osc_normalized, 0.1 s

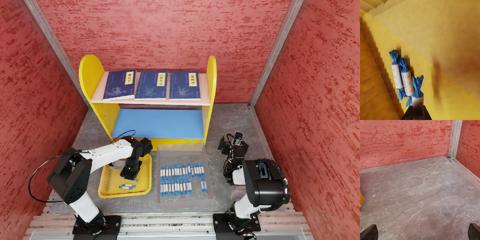R 372 -344 115, 95 -21 -23, -23 -97 -5, 93. L 195 184 59, -17 24 -96, 94 -24 -23, 10. Camera -118 -62 887, 63 0 -77, -1 -100 -1

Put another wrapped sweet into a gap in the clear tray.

[0.000, 0.000, 0.000, 0.000, 0.000, 0.000, -1.00, -0.011, -0.032, 0.050, -0.011, -0.033, -0.099, 0.87]
